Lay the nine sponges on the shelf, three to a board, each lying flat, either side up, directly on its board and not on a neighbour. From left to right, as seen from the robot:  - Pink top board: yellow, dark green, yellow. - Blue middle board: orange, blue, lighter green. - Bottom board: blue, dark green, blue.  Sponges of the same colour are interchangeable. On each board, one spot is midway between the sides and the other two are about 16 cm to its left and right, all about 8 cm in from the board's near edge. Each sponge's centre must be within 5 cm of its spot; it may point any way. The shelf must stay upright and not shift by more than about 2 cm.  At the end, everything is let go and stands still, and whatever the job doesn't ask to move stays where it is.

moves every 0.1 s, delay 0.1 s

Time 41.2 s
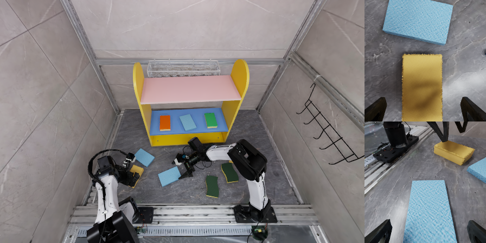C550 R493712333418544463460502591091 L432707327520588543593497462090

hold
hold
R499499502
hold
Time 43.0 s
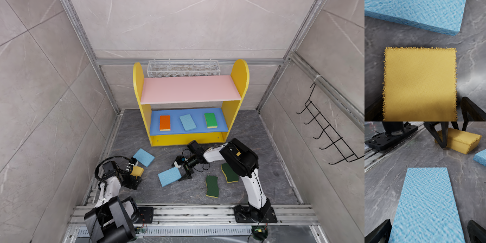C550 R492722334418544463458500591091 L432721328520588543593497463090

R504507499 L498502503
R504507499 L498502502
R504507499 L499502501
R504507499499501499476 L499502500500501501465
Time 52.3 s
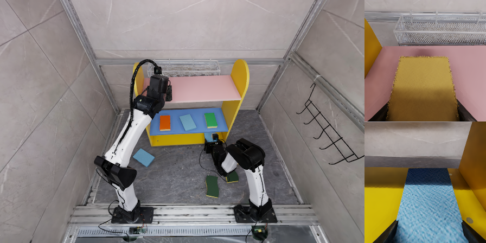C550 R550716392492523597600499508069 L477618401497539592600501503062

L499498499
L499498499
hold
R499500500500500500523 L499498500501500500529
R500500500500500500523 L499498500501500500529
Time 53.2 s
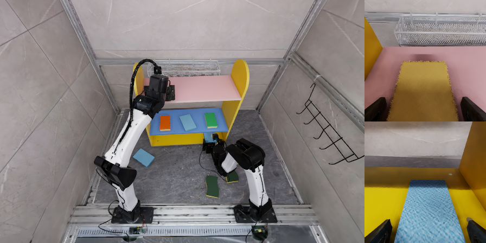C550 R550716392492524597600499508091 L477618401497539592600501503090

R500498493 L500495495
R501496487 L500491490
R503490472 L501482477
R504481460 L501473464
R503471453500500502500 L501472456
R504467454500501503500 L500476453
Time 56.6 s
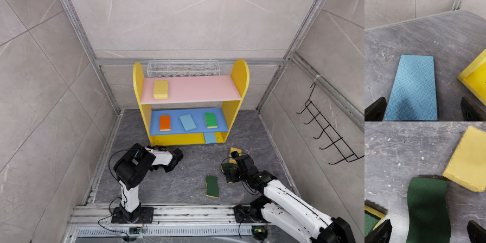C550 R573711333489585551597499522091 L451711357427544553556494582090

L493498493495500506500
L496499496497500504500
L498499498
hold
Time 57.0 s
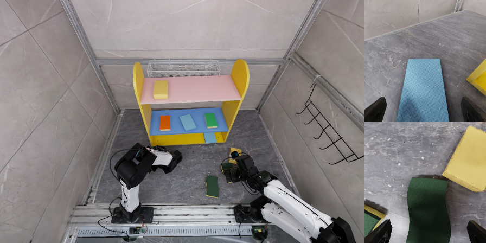C550 R573711333489585551597499522091 L450711355425542551557500582090

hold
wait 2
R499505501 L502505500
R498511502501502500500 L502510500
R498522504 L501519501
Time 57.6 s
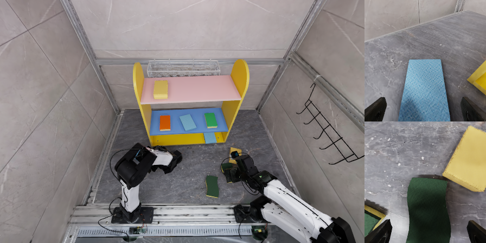C550 R573711333489585551597499522091 L449711355425541551557501582090

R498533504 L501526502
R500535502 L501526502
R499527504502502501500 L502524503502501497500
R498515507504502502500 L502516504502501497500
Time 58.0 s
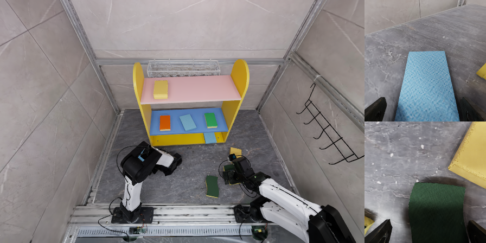C550 R573721332490588547597498523091 L449719354424541550556503583090

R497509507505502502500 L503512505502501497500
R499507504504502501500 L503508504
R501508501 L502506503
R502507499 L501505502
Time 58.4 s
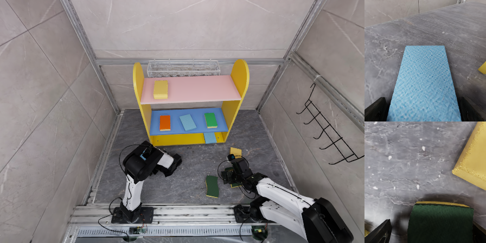C550 R572722334489586550597499522091 L449721355425542551557500582090

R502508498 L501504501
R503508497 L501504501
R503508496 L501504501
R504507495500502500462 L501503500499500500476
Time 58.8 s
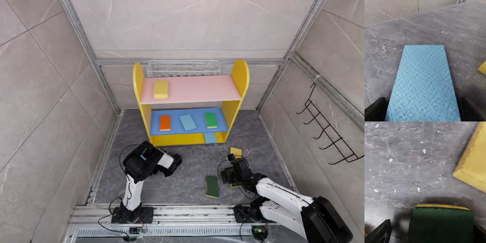C550 R572722335489585551597499522091 L449721355425541552557500582090

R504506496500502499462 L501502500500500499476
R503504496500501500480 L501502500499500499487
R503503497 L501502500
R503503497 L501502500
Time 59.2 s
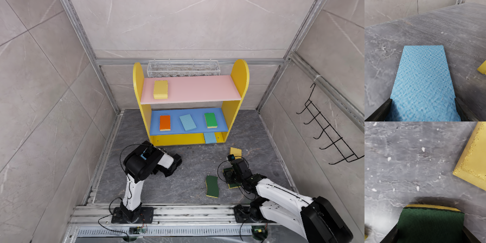C550 R572723335489585552598500522058 L449721355425541552557500582068

R503503497 L501502500
R503500497499501499506 L501498499
R503497497 L501494499
R503487496 L502484499
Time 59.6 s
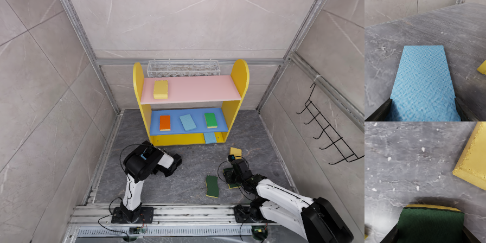C550 R572723334489585552598500521058 L449721356425541552557500582068

R502478496 L502473498
R502470497 L504465498
R501467497 L507462500
R503476494 L506470499
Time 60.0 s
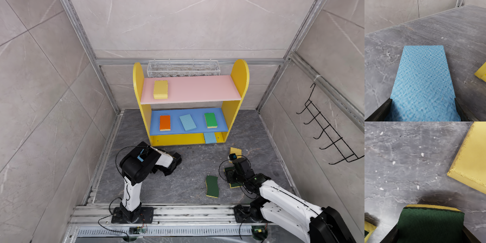C550 R572717334489584553598500521058 L449716355425541552557502582068

R503484492497500498500 L504478497
R503492493496500498500 L504486496
R502494496 L505489498
R500493499 L506490500502500497500
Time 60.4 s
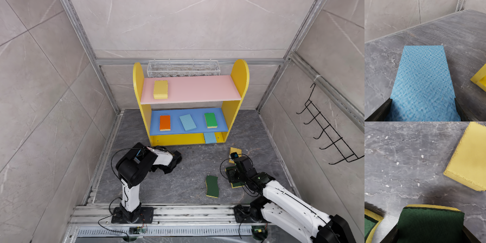C550 R573713332490585551598499521058 L449711355424541550556504582068

R499493501 L506491501503500497500
R499492502 L506491501503500496500
R498492503 L507491501503500496500
R498493503 L506492501502500497500
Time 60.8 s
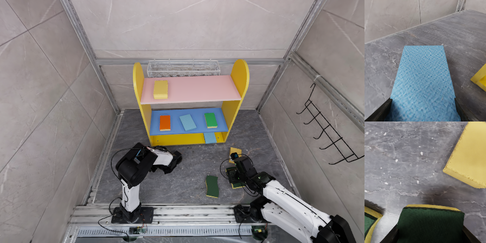C550 R573712332490586551598499521058 L449710355424541551557502582068

R499496501 L503495501
hold
hold
hold
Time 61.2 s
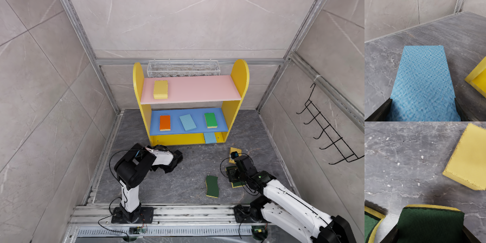C550 R573711332490586551598499521058 L450709355425542551557501583068

hold
hold
R497493503504499501500 L502500498500503500500
R494486506507499501500 L504500497500506500500
R485466514514498503500 L510500494500514500500
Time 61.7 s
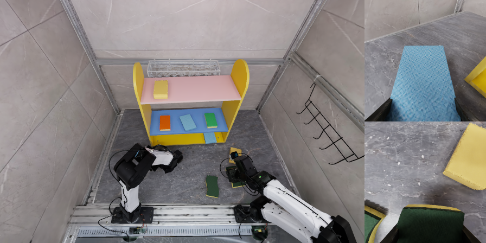C550 R573711332490585551598499522058 L451708355425542552557500582068

R479449520519497505500 L516500493500521501500
R474432526522497506500 L523499495501527502500
R472425528523497506500 L529498500502530502500
R471421529521497506500 L532496506503531502500
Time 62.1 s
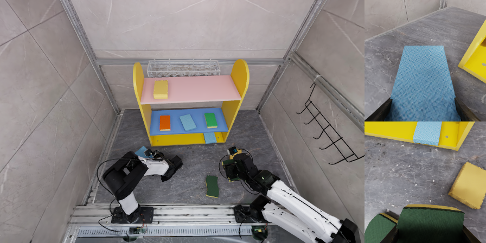C550 R565695338482574565596499527058 L454708350438543565573501569068

R471422529519497505500 L535494510504531502500
R470422528515497504500 L539492515504532501500
R469422526512495503500 L543490518504532500500
R469422525509494502500 L544489523506531500500
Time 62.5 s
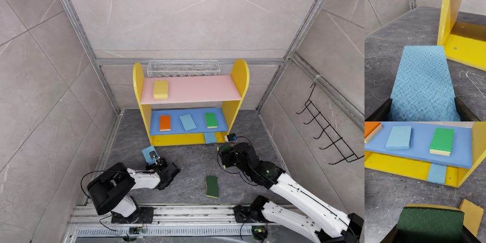C550 R554669346474560576595501531058 L461708349460542581590503543068

R471425524506494500500 L544488527507530499500
R470429525506493499500 L539489531509526499500
R468435527506493499500 L534490535511522498500
R467441532507492500500 L525491537513517498500
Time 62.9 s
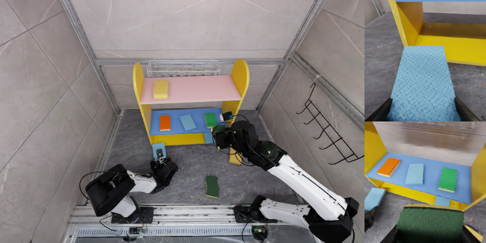C550 R544642357469551580594502535058 L471708354482541589598504518068

R465443536508492501500 L520489538515514497500
R464445543511493502500 L517486540517511496500
R464445547513493504500 L515484541518509495500
R466451551514494504500 L514482546519508494500
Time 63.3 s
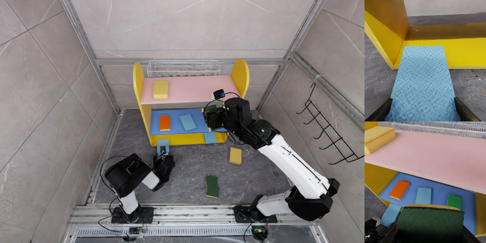C550 R531622369463543582591501540058 L473713363490537592599508507068

R466452552514494505500 L514478551519507493500
R468459548513495505500 L512479550517506493500
R471465544512495505500 L510481546514505494500
R477482538509496503500 L508489537512505495500
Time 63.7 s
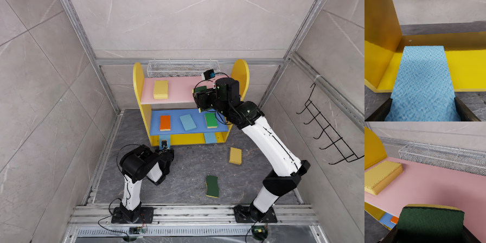C550 R520609386459532585590501543058 L475714376494530595600506504068

R481494535506497501500 L507498530510504495500
R485507529503497500500 L506501519508504496500
R488513524502498500500 L505498513508503496500
R493513515502498500500 L505489510509503496500
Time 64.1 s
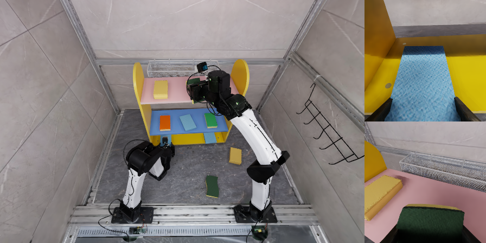C550 R514608396457528586590500544058 L476717383497528596600504502068

R495510512503498500500 L503489508508502496500
R495510512503498500500 L502489507507502497500
R495510512 L502489507507501497500
R495510512 L502489507507501497500
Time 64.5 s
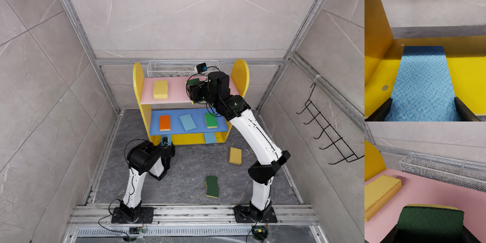C550 R514608396457526586590500545058 L476717384497527596600504502068

R495510512 L502489507507501497500
R495510512501498499514 L502489506507501497500
R495510512500498499506 L501489504506501497500
R496510511 L502489503506500497500
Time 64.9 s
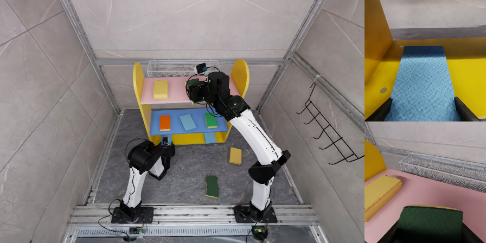C550 R514609397457526586589500545065 L476717385498525597600503501068

R497502505 L501490502505500498500
R499492498503499502500 L501494501503500498500
R500488496503500502500 L500497501
R501490496
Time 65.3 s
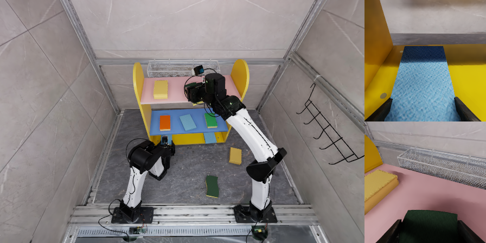C550 R512614400456528585589499546064 L476715386499521598600501501068

R501492499
R500495504500501501500
R497502510499501500500
R494512514497500499500
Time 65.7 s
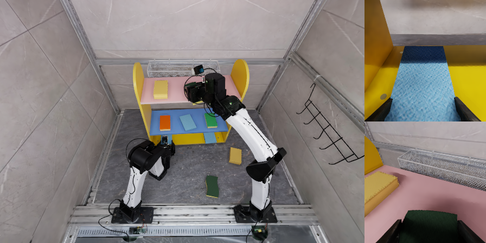C550 R512612401456526586589499546064 L476715386499521598600501501068

R493526512494500496500
R495532510493500495500
R498523505494500496500
R500516502495500497500
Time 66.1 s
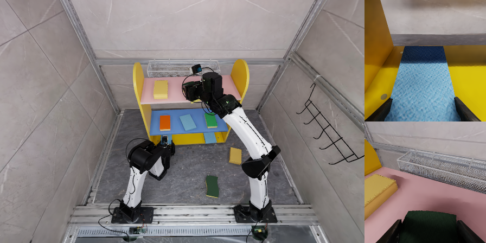C550 R510614404455527585589500546064 L476715386499521598600501501068

R500515502496500498500
R500515502496500498500
R500515502496501497500
R500513501496501498500
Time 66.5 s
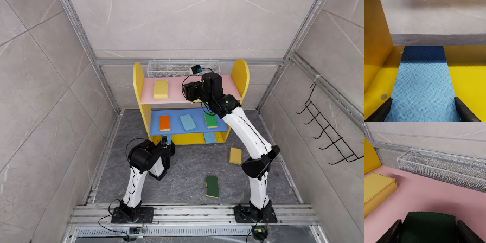C550 R510615404455527585588500547064 L476715386499521598600501501068

R500513501496501498500
R500512501496501498500
R500512501496501498500
R500512501496500498500
R500511501497501498500
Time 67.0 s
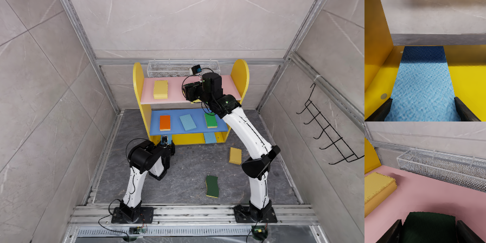C550 R510615404455527585588500547064 L476715386499521598600501501068

R500510501497501498500
R500510501497500498500
R500510501497500498500
R500509501497500498500
R500509501497500498500
